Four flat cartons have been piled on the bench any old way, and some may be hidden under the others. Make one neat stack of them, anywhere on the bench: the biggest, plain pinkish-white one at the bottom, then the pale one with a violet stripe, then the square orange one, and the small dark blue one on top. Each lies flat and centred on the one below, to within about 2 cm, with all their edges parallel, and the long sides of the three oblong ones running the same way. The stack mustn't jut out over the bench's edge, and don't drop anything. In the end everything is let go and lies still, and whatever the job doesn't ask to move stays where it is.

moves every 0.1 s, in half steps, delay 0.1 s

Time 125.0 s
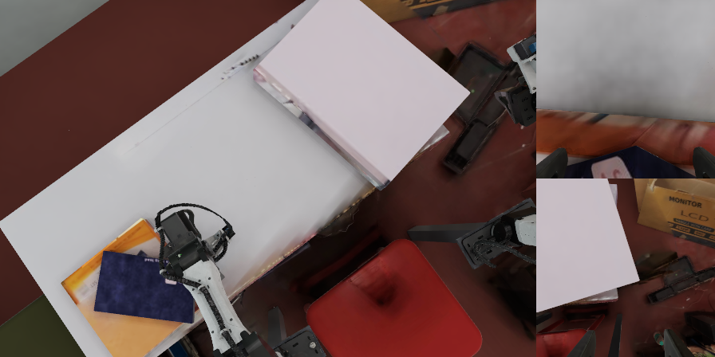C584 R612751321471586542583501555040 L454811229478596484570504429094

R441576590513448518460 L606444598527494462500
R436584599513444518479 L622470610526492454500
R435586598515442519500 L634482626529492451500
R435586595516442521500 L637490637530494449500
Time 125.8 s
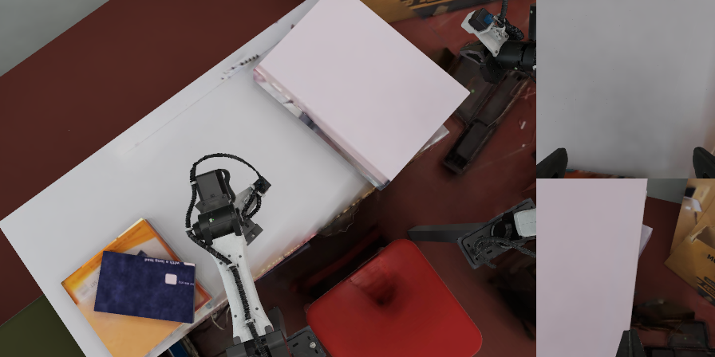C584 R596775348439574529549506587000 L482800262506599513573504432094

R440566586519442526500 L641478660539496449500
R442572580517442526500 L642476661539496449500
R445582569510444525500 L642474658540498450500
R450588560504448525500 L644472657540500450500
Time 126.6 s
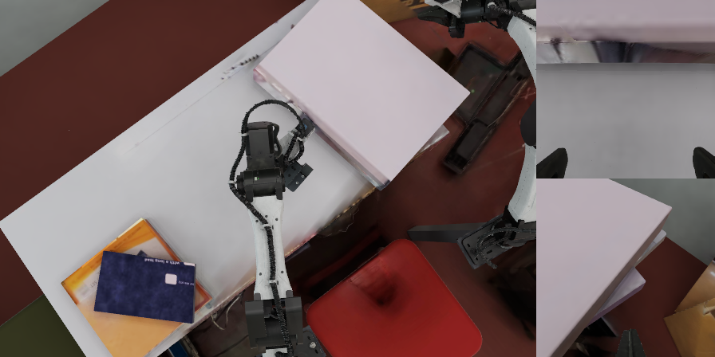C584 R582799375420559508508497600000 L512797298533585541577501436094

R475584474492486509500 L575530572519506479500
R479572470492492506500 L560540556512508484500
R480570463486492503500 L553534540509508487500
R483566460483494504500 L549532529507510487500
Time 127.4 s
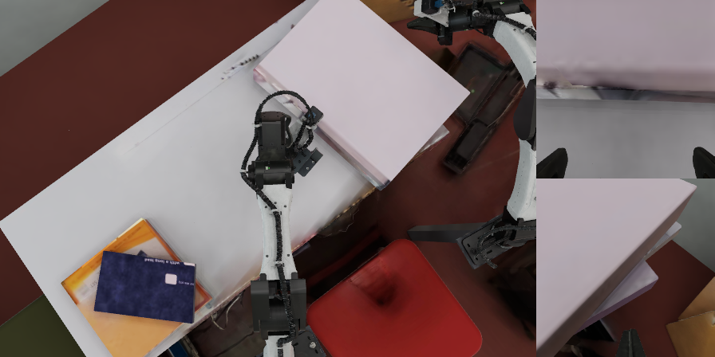C584 R580808373419558506505496600000 L516802304534583545577503437094

R493534472483496504500 L549518518504510487500
R493534469483496504500 L547518516504510487500
R493532472483496504500 L547518516504510487500
R493532472483496504500 L547518516504510487500
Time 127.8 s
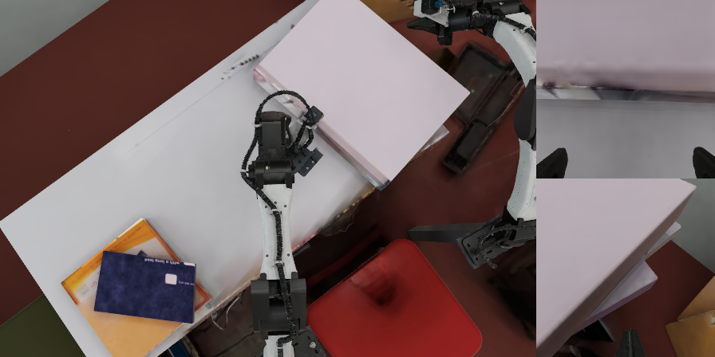C584 R580808373419558506505495600000 L516802305534582545577503437094

R493532472483496504500 L547518516504510487500
R493532472483496504500 L547518516504510487500
R493532472483496504500 L547518516504510487500
R493532472483496504500 L544516514502508489500
R493530475485496502500 L532506510502506489500
R496526480489498500500 L514496508504504493500
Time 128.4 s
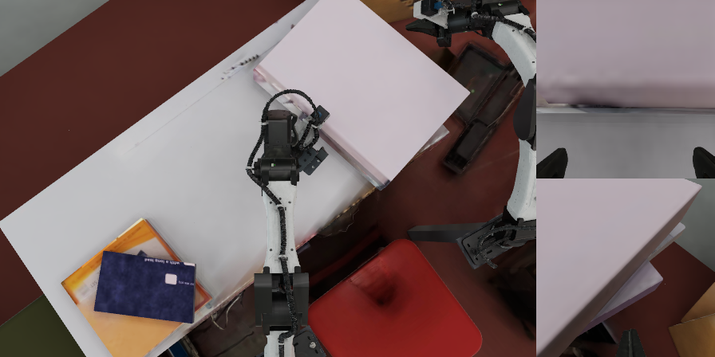C584 R579809371418556504504498600000 L521805306538581544575500434094

R499520486490498499500 L505492507503502494500
R501518487492498500500 L503494506
R500514492493498499500 L502494504
R500514492493498499500 L502494504
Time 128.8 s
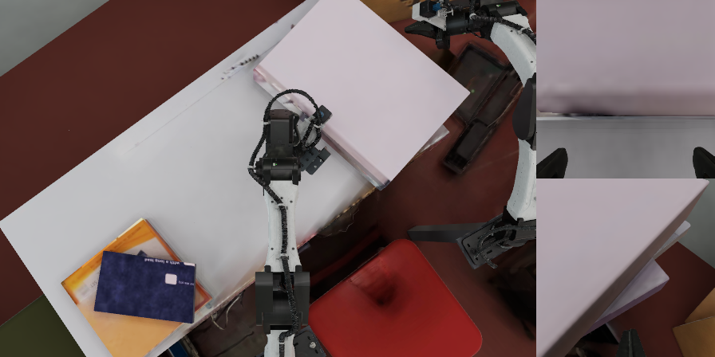C584 R579810371418556503503499600000 L522805306539581544575500434094

R500514492493498499500 L502494504
R500514492494498500500 L502494504
R500512494 L500494506
R500512494 L500494506
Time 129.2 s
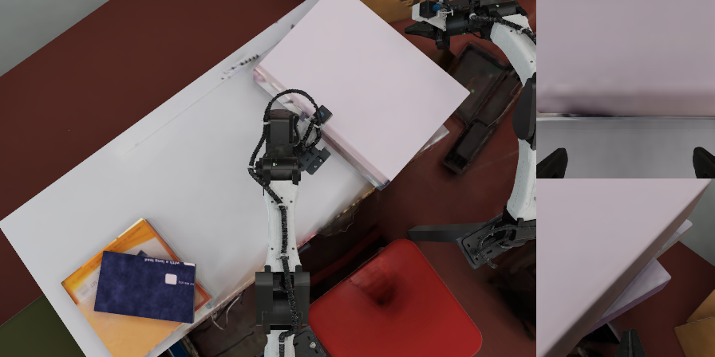C584 R579810370418557503503500600000 L522805306540580544575499433094

R500512494 L499494504
R500512494 L497492506
R500512494 L497492506
R500512494 L497492506
R500510494 L497492506
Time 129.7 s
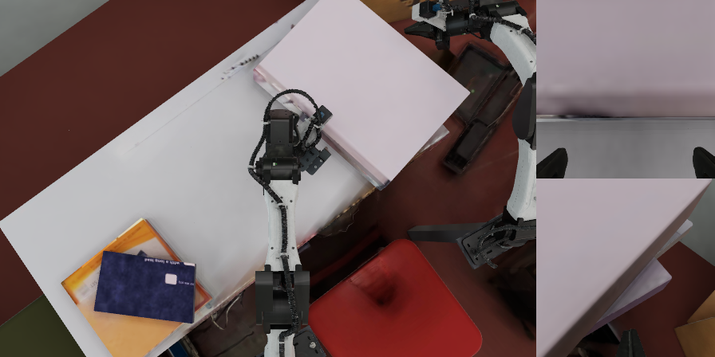C584 R579811370417556502503501600000 L522806306540580544574499433094

R500506497 L497492506
L497492506
L497492506
L497492506
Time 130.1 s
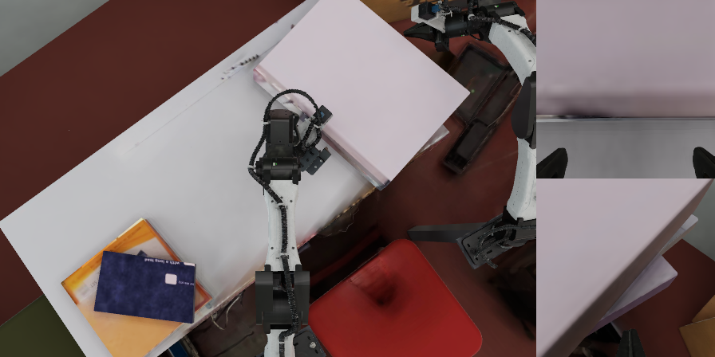C584 R579812369418557501503503600000 L523805306541580544574499433094

L499494504
R499496501 L500494503
R499496501
R500496503
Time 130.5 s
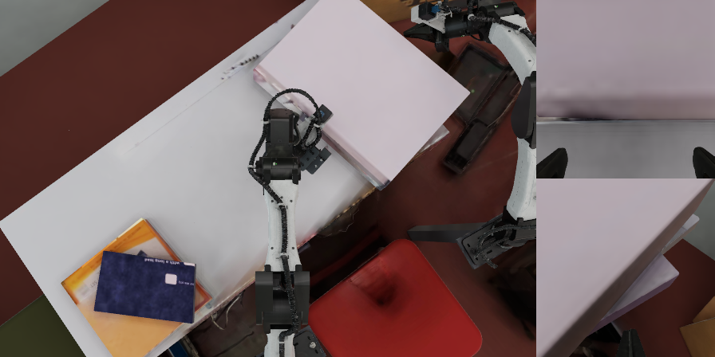C584 R579812369418557500503503600000 L523805307541580544574499433094

R500494503
R494506497 L502498510503498500500
R488518492500500500500 L505500518506496500500
R481526482 L514508526
R476532473 L521516530501498501500
R476522470496502499500 L527512530501500501500
R479502478499502501500 L529506524503502503500
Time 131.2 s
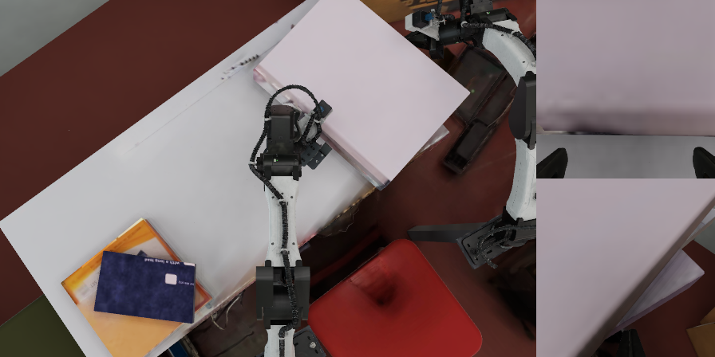C584 R576819364418557497501507600000 L524806311541579546575499434094

R475480474496498504500 L533490523510504501500
R463474455489492509500 L545476531520508496500
R449466437482486513500 L558460540528512493500
R436460416475480518500 L574444549536518490500
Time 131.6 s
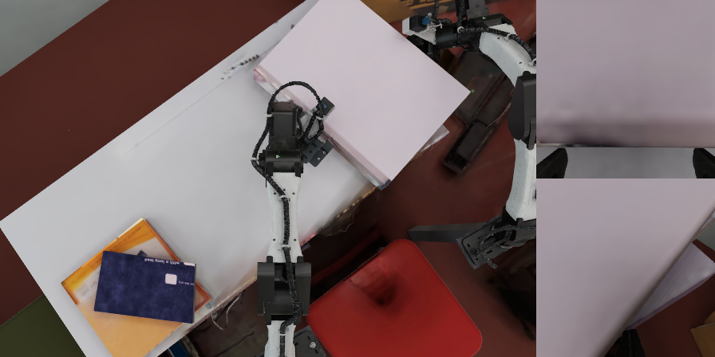C584 R576820364418557497502507600000 L524806311541579545575498434094

R424454400470476521500 L590428556545522487500
R413448382463470526500 L605410564553526484500
R406446375459468527500 L610400566557528482500
R400444370456466530500 L617390567563530479500
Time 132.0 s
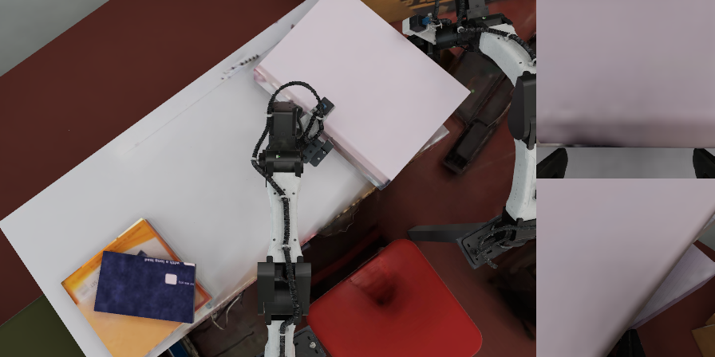C584 R576820364417556497501507600000 L524806311541579545575498434094

R401446371456468530500 L617390567561530480500
R401446371456468530500 L616392566561530480500
R401446371457468529500 L616390566561530480500
R401446371457468529500 L616392566561530480500
R401446371456468530500 L616390566561530480500
R401446371456468530500 L616392566561530480500
R401446371457468529500 L616390566561530480500
R401446371457468529500 L616390566561530480500
R405426369462466533500 L614386565560532479500
R410406368466464534500 L612380562557534476500
R404386368469460531500 L616334563567538475500
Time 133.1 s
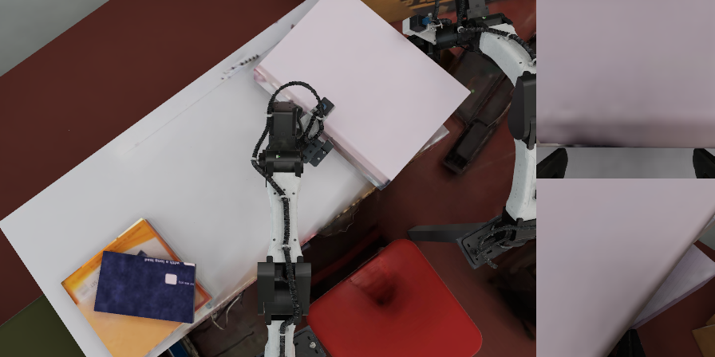C584 R576820364417556497501507600000 L524806311541579545575498434094

R398366371470458527500 L619290563574540473500
R396346374471458528500 L619260560580540473500
R390330380474460531500 L617236556582538473500
R386332379476460535500 L615244555584538474500
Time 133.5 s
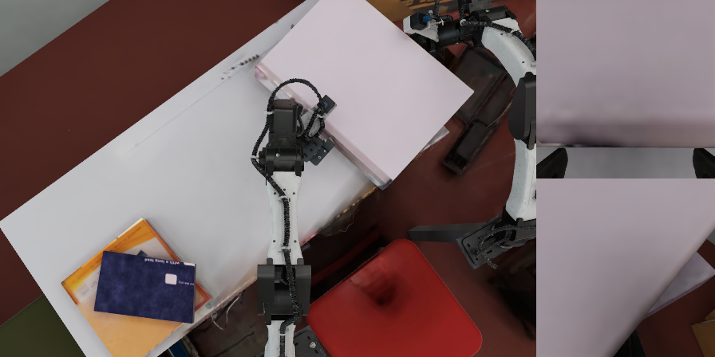C584 R577814364421561494498507600000 L525801312543578545574498433094

R385336377477462536500 L615250549583538475500
R384352375476464538500 L617268548581538474500
R386366373475464539500 L615284546578538474500
R386372373475466539500 L616294545577538476500
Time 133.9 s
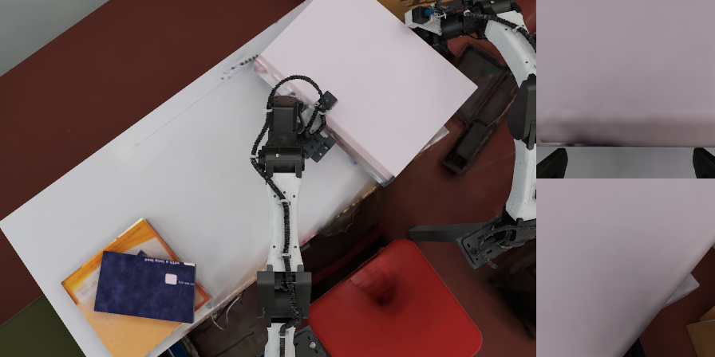C584 R577810364421561493496506600000 L525795312543577547574500433094

R386370376475466539500 L617296548577538476500
R385370377476466541500 L617296548577538476500
R385370377476466541500 L615296549578538474500
R386370379476466541500 L615296549578538474500
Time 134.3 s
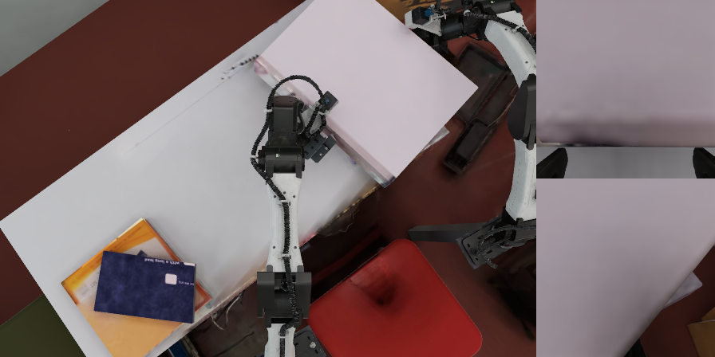C584 R577810364421561493496507600000 L525795312543577547574500433094

R386370379476466541500 L615296549578538474500
R380356368477466536500 L609318532571542476500
R374344357476466532500 L603340516564546475500
R356344332476462529500 L578340498566552476500
R341346313473458527500 L559342483566556476500
R316344298479454532500 L534348463563558476500
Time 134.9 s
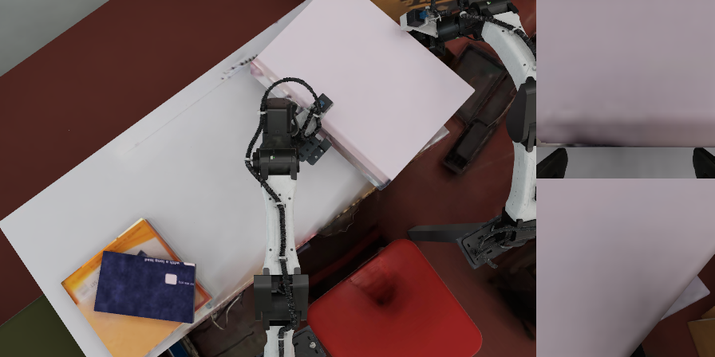C584 R573808360425566491493506600000 L519794309544577546573499432094

R300346292483450539500 L521358451560560476500
R293346285486452544500 L516372441556558475500
R292340286489454550500 L513382439553558475500
R296332288491460554500 L514394437550556472500
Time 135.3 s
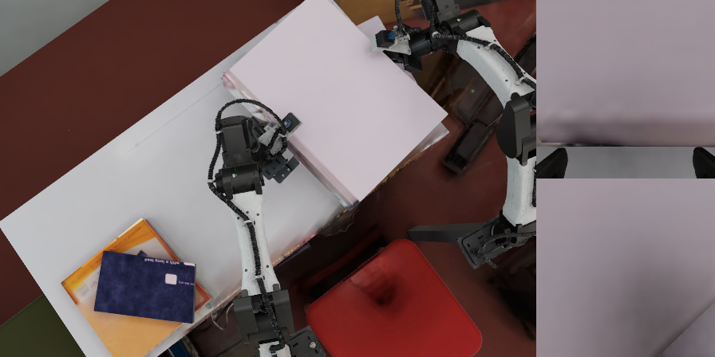C584 R556807346430570485485507599000 L501790297546577545570500429094

R295324289492462558500 L516400438547554470500
R296318288495462561500 L513418447544550467500
R294310286498462564500 L508434456538544464500
R294304286501460569500 L510440457537540463500
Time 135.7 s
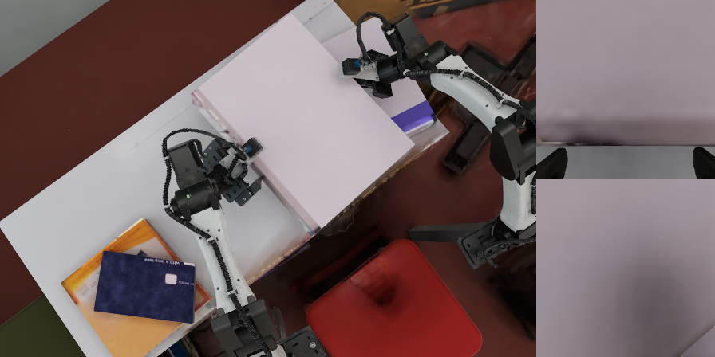C584 R539808330432572486487507599000 L482790284548576544567501425094

R294298286503458573500 L510442460534536460500
R295336289500458571500 L511456467534534458500
R293372290497458568500 L512466473532530456500
R299376293497456571500 L516488474522526461500
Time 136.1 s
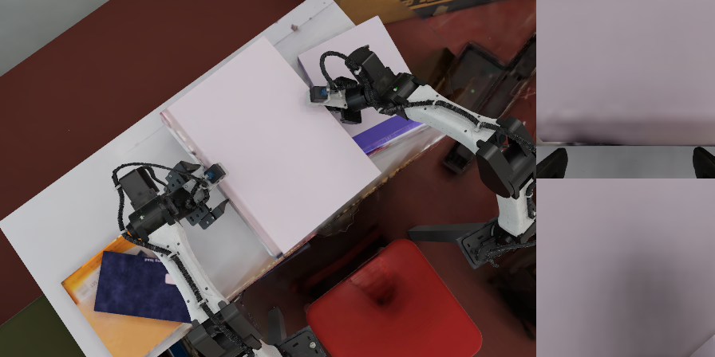C584 R523810316432573490490505599000 L464793272548576543563503423094

R303380294497454574500 L517500475514520464500
R318378302499452575500 L535502486511518464500
R328368312499452578500 L547502497508514464500
R344358329500450579500 L566506511507510466500
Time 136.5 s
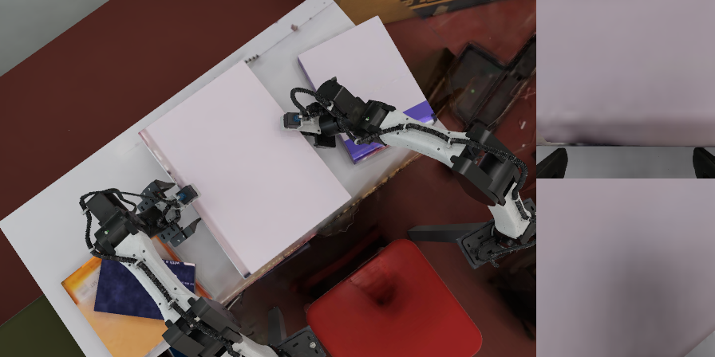C584 R511820304433574490491506599000 L450802263547579539560504420094

R353352343501450582500 L580512522507508466500
R367354353502448581500 L603500538507508466500
R377360356502448578500 L625492547507508463500
R382360356502448575500 L631482550508508461500
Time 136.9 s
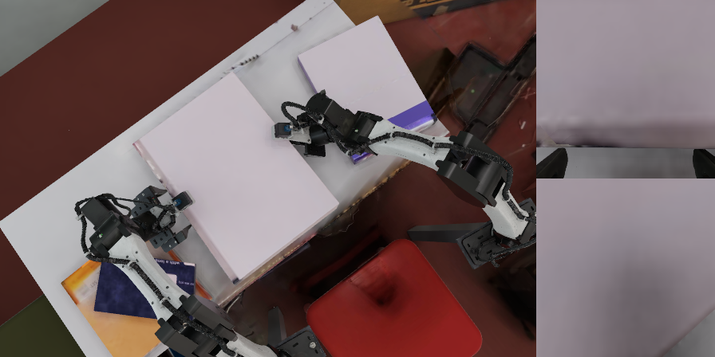C584 R507824302431572491492505600000 L446809261541584536558506419094

R385358359500448574500 L636474550508506461500
R392372363498450567500 L634470550508504459500
R401386365495452561500 L635474545507504457500
R410404371494454554500 L633478538504504455500
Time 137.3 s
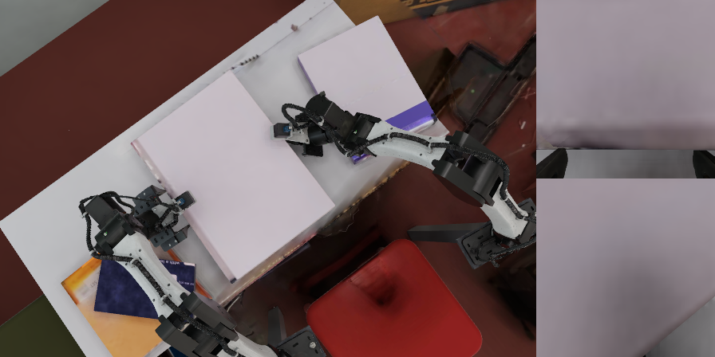C584 R506824303428570493492502600000 L444812262535587534557509418094

R420422377492458547500 L632486531500502453500
R426430380492460541500 L633486527498502452500
R430440384492462539500 L628492523497502453500
R430440384492460539500 L630492524497502453500
R430440384492460539500 L630490524497502453500
R430440384492460539500 L630492524497502453500
R430438384492460539500 L630492524497502453500
R430440384492460539500 L630492524497502453500
R430440384492460539500 L630490524498502452500
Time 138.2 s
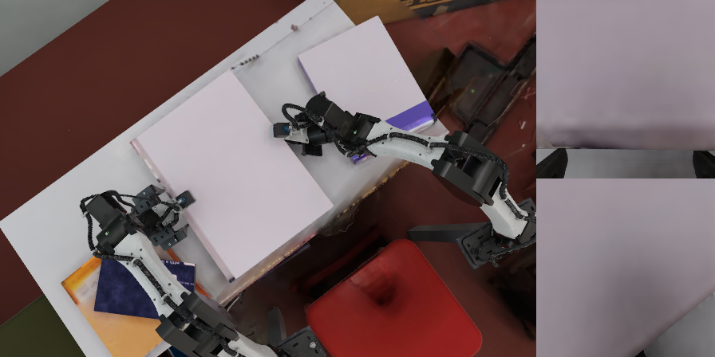C584 R505824304428569493493502600000 L444813262534587534557509419094

R430440384492460539500 L630490524498502452500
R430440384492460539500 L630490524498504452500
R430424392493460540500 L612468532510508460500
R431406401496458540500 L594446540523514467500
R453434430497470530500 L569456525517510475500
R474460457497480519500 L546466509509508484500
R499466475496486510500 L525472493504504487488
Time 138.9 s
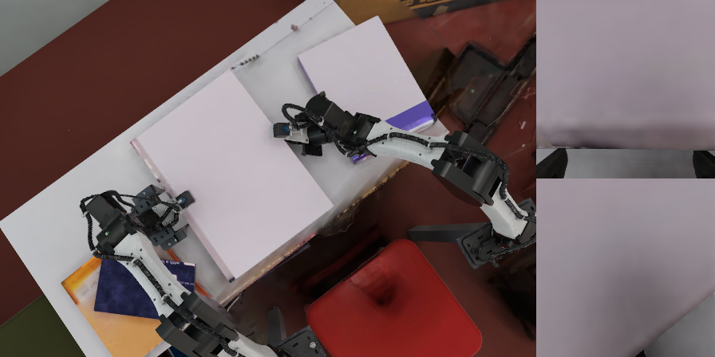C584 R505824304428569493492502600000 L444813262534587534557510418094

R522472493497490500500 L505478477497502492488
R530444503499492499500 L511442491502496491460
R535418518503494497500 L521412498504492493460
R546388529507494495500 L553418513504488487460
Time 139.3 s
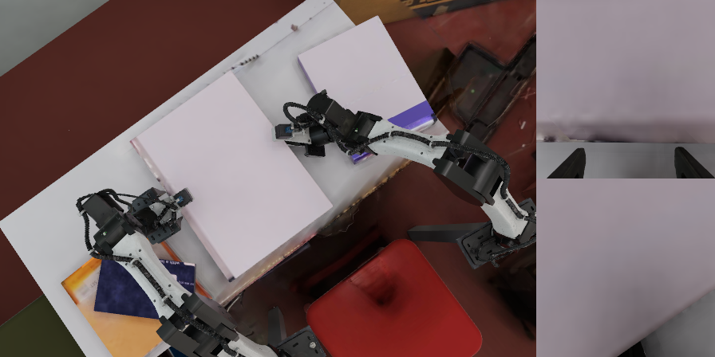C584 R509824301431571485486507599000 L442809264533586538557514419047

R549360545513490501500 L579424529502484486460
R565358562519486506514 L613434555504486484465
R583374569522482509513 L639452576503486481484
R618422573519478503540 L649470583503486479500
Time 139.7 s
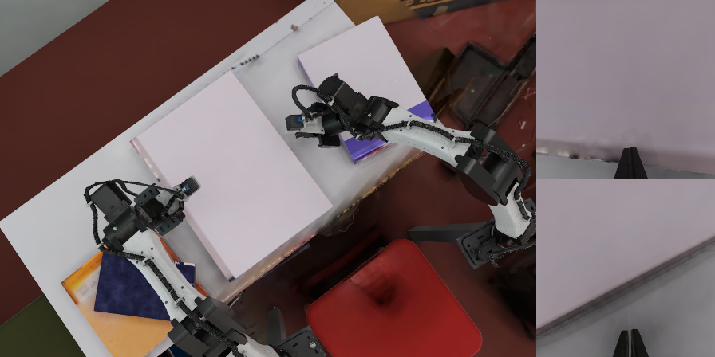C584 R518811307434573483481505598013 L454801273535584542562513423000

R640462572514476497540 L645478582502484480500
R649498575510476493540 L635496578499482480500
R649518572507474490540 L631510580495482482500
R646510569508472491534 L623502588499480486500
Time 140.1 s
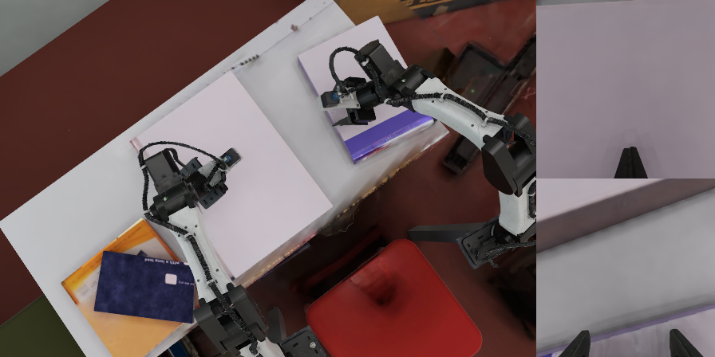C584 R540811321438576479473504596077 L477803288540581543566506425000

R641504568510472493517 L617498597501480490500
R646504569509472490500 L616506599501480490500
R651506566509472487500 L613512599500480492500
R653510567508472486500 L612522597502480491500
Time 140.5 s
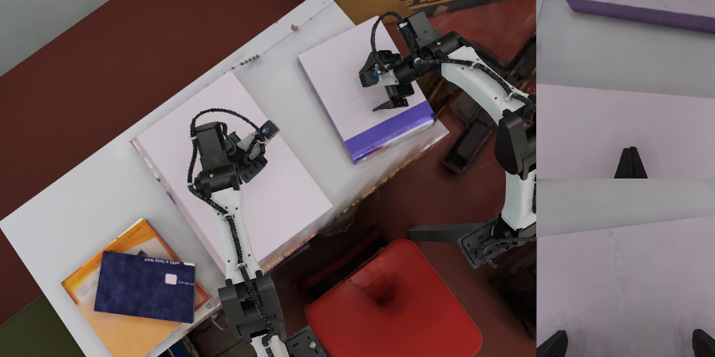C584 R562811336443579477464501593093 L499803303544577546570503428000

R657514563506472484500 L610526596502480491500
R645520561505474483500 L603540592504482493500
R634524555505478483500 L594550587503484494500
R596530540505484486500 L576556570503488497500
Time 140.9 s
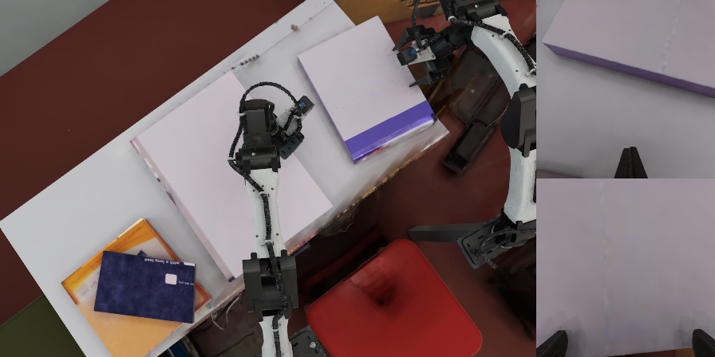C584 R583814351446581477456496590093 L519809317546574548572500431000

R566532526507490487500 L560558556503490500500
R530530506504494490500 L538550538504492501500
R504526498504498493500 L524542527503494503500
R498522493502498491500 L511528518504494504500
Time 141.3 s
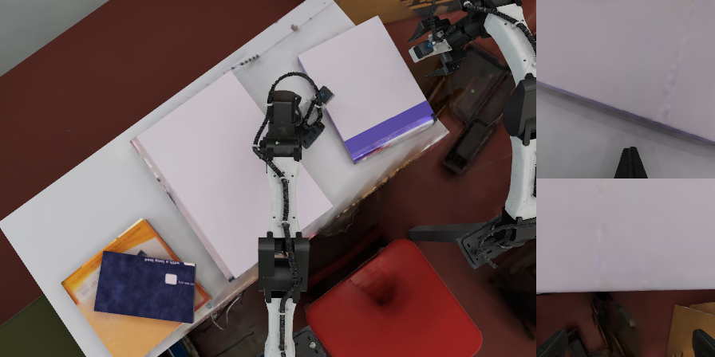C584 R589817355448583478454495588093 L528819322547574548574497432000

R498524487500498492500 L506520514503496506500
R501516490500500492500 L503510511503498506500
R508512494500502492500 L505510507503498506500
R513510495500502492500 L503510506502498504500
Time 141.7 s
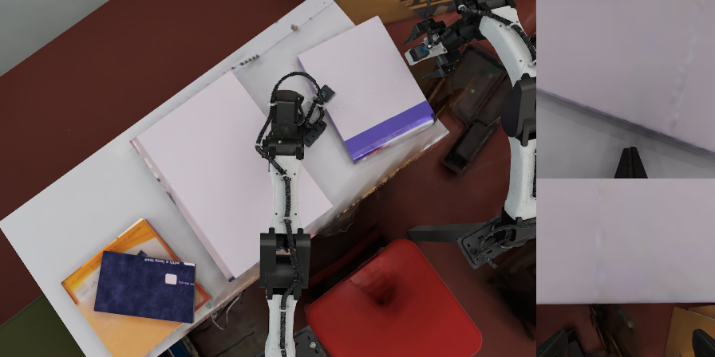C584 R587820354449583477452494588093 L528820324547573549574497433000

R513508495500502492500 L502508504503498506500
R513508495500502492500 L503508503500498506500
R513508495500502492500 L501508501500498506500
R513508495500502492500 L501510501500498506500
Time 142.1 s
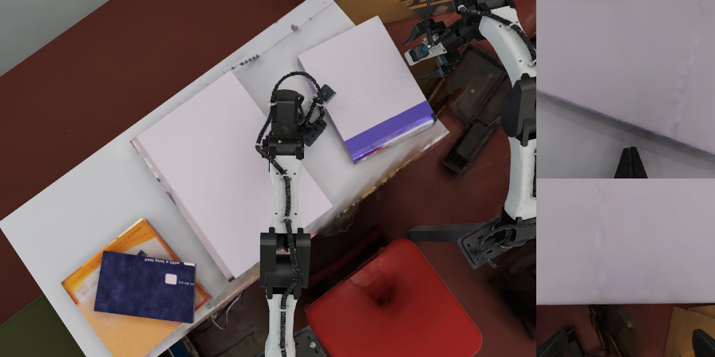C584 R587820354448583478452494588093 L528820324547573550574498433000

R513508495500502492500 L501510501500498506500
R514508494500502492500 L501510501500498506500
R511504497498502493500 L501510501500498506500
R508496500 L501510501500498506500
R506492503 L501508501
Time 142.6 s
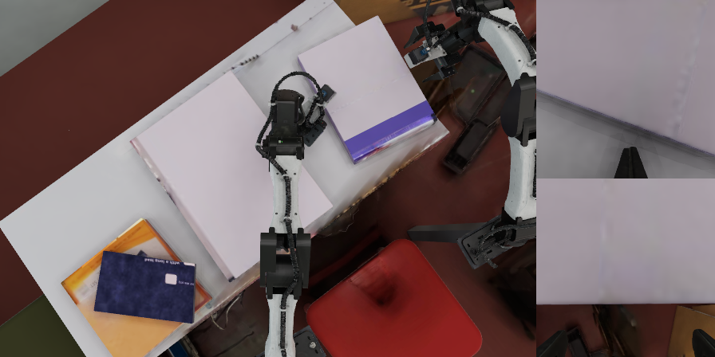C584 R588822353450584476452496588093 L528820324546573550575498433000

R506492503 L500508500
R506492503 L499508499
R506492503 L499506499
R506492503 L499506499
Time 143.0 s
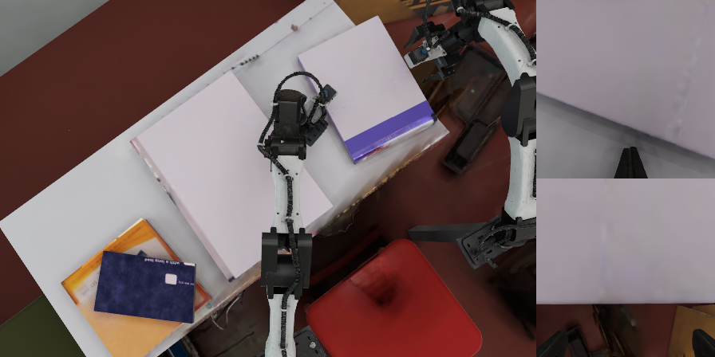C584 R588822353451584476452496588093 L529820324545574550575500434000

R506492503 L499506499
R503490503 L500506497
R501490501 L500506497
R501490501 L500506497
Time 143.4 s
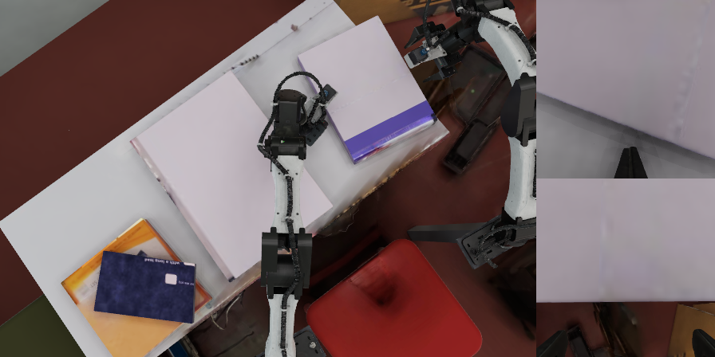C584 R588822353451584477452497588093 L529820325545574550575500434000

R501490501 L500506497
R501490501 L500506497
R500490500 L500506497
R499490501 L500506497
R500490503 L500506497
R494490503504502501500 L503518497
R486492506506504500500 L507530498494498500500
R476498500504504501500 L519534503
R464504492 L527536509494498500500
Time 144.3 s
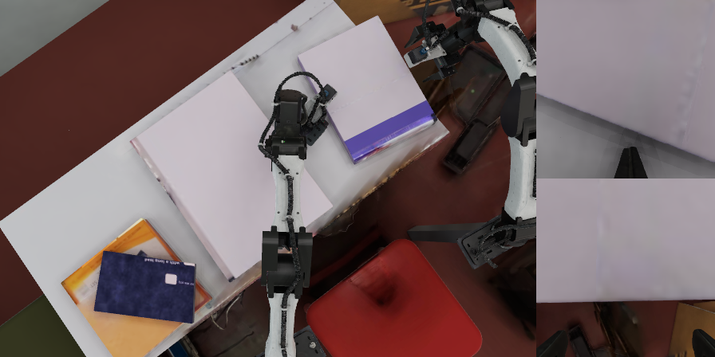C584 R588823353452584477454497589093 L529824324545575549575499434000

R461500483503498503500 L530514514500500500500
R463490485 L530508512500502500500
R463476485503496508500 L541494505504508496500
R457466476498494514500 L560482506508514491500
